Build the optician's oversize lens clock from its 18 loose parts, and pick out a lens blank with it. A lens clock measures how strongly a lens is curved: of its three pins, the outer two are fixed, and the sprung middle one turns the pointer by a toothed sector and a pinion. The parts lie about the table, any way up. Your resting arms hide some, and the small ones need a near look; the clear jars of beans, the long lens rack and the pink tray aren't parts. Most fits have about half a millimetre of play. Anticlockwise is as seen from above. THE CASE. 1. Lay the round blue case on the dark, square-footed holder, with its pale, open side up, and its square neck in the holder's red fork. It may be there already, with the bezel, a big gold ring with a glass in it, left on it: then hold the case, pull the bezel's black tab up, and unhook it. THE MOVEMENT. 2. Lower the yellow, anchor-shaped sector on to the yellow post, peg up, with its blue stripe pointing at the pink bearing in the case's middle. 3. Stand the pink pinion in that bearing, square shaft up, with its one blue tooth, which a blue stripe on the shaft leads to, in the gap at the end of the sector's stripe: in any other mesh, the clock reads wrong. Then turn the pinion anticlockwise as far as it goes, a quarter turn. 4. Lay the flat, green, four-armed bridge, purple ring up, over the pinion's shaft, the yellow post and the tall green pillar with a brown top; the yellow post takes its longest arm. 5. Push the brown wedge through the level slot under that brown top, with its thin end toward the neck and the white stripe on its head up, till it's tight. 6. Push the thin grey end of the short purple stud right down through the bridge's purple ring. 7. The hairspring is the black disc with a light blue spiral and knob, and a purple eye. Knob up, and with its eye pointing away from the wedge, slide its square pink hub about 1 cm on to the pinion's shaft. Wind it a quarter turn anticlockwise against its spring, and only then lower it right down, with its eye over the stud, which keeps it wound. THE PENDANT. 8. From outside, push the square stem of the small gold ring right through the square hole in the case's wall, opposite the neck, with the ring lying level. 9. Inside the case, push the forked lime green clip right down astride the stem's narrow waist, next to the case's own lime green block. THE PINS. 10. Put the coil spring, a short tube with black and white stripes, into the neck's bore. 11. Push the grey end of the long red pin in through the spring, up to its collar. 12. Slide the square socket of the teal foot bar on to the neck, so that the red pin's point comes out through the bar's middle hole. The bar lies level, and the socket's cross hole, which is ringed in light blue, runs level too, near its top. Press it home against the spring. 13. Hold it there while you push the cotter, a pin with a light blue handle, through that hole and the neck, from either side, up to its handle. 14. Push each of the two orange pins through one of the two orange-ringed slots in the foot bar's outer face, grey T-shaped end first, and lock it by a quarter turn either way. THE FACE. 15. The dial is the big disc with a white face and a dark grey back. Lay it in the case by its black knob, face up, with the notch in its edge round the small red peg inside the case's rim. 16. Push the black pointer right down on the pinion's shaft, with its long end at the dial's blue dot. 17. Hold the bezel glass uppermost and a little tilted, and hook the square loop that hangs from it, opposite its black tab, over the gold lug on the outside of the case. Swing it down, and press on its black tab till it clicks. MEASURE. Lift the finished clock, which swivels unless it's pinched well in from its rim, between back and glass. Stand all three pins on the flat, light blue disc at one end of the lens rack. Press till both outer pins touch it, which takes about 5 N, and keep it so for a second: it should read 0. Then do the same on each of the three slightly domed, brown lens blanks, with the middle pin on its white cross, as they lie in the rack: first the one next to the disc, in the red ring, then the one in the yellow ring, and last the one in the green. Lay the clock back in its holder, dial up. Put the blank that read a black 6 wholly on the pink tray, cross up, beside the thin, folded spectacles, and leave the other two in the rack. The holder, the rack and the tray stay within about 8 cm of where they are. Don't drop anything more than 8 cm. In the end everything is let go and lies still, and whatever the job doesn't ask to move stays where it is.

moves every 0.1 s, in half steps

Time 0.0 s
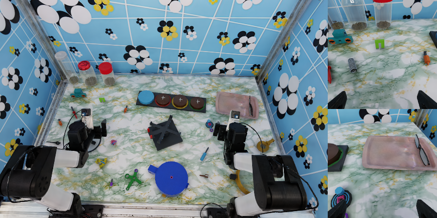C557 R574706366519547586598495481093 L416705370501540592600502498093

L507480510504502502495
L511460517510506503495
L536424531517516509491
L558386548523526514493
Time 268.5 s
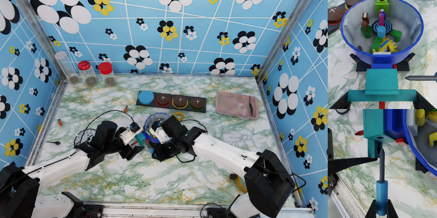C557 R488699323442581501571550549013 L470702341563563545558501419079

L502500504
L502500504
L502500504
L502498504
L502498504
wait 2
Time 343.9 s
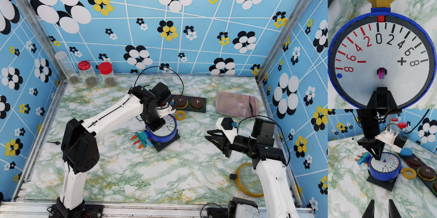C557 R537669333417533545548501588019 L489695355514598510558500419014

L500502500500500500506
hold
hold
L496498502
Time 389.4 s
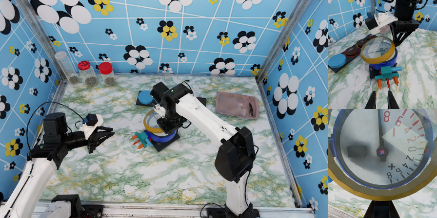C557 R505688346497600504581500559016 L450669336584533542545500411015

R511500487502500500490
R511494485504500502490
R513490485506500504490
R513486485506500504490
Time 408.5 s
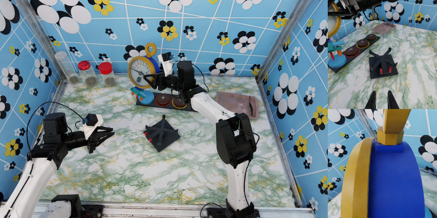C557 R480662403415519548552540576058 L450669336584533542545500411015

R492524533553462458490
R498526526553462460490
R499538514544466467490
R500548504534468473490
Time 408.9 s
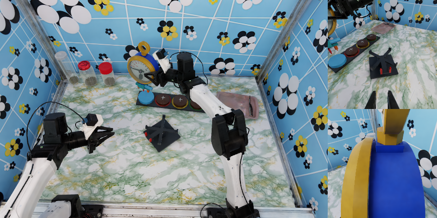C557 R480664410413523543546508588058 L450669336584533542545500411015

R498552494519474483490
R495552490509480491490
R495534488502484496490
R495518486500486500490
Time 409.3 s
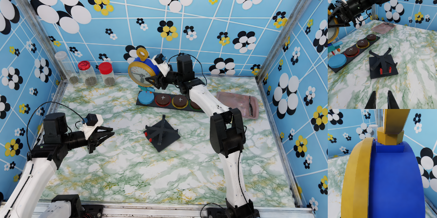C557 R480670410412526540542499591058 L450669336584533542545500411015

R497512486498488500490
R497512488498490502490
R497512488496490502490
R497512488496490502490
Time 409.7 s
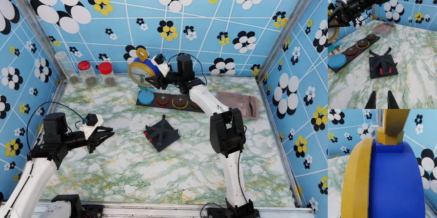C557 R480670410412525540541498591058 L450669336584533542545500411015

R497514488496490502490
R499514492496494500490
R500514496
R500512500
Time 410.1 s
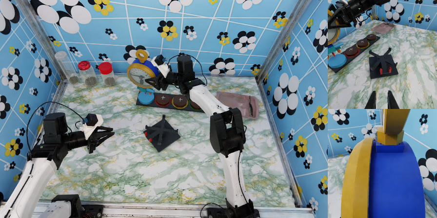C557 R479671409410525536537499593058 L450669336584533542545500411015

R500508500
R500504500
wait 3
R500506502500500498490
R498516502500502494490
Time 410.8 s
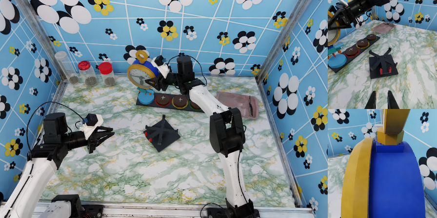C557 R479671409410525536537499593058 L450669336584533542545500411015

R498522504498502494490
R498530504497502492490
R498532504498502494490
R498532504
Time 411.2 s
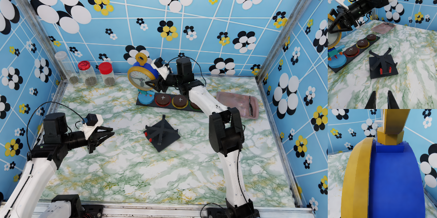C557 R479675409410527535536499593058 L450669336584533542545500411015

R498522504
R498520502
R498520504
R498524504
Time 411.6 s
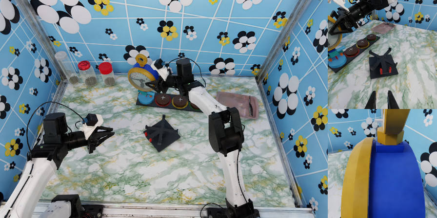C557 R479676409410527535536499593058 L450669336584533542545500411015

R498528502
R498534502
R498536502496504496490
R498534502494504496490
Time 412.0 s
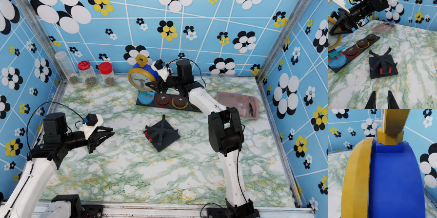C557 R479677409410526535536497593058 L450669336584533542545500411015

R498534502494504496490
R498534502494504496490
R498532502494504496490
R498532500492504495490
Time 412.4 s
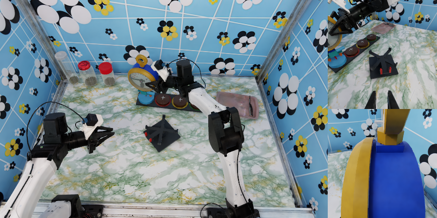C557 R479677409410525536536496593058 L450669336584533542545500411015

R500532502492504495490
R502532504492504495490
R502532504492504495490
R502530502492504497490
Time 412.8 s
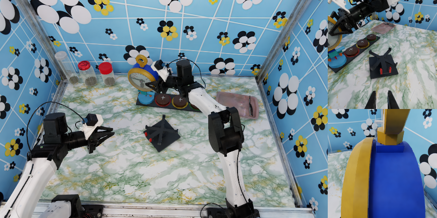C557 R479677409410525536536496593058 L450669336584533542545500411015

R502528502492504497490
R502528502492504497490
R502528502494504494490
R504526500494504496490
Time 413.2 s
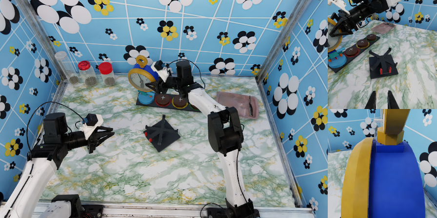C557 R479678409410526536537497593058 L450669336584533542545500411015

R504518498494502496490
R504516498494502496490
R504516498494502496490
R504516498494502496490
R504516498494502496490
R504516498494502496490
R504516498494502496490
R504516498494502496490
R502514498496502496490
R504514500496502496490
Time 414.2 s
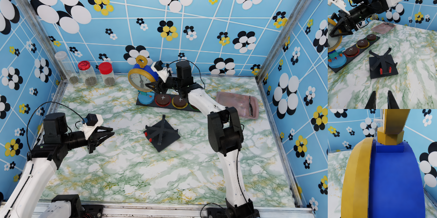C557 R479678409410525536537497593058 L450669336584533542545500411015

R504514500
R504512500
R504512500
R504512500
R502512500
R502512500
